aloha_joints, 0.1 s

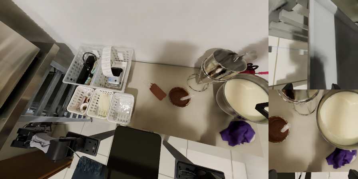R joints -14 77 98 -85 -5 -12, 274 -358 304, 44 -1 -90, -2 -100 0, 92. L joints 96 198 142 12 37 -26, 49 914 -284, 56 60 -57, 72 -1 70, 50. Camera 181 -21 566, 32 16 -94, 20 -98 -10
[1.669, 3.462, 2.480, 0.202, 0.652, -0.457, 0.54, -0.243, 1.346, 1.709, -1.477, -0.091, -0.201, 1.00]

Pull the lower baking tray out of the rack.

[1.667, 3.446, 2.498, 0.135, 0.612, -0.430, 0.55, -0.243, 1.346, 1.709, -1.477, -0.091, -0.201, 1.00]
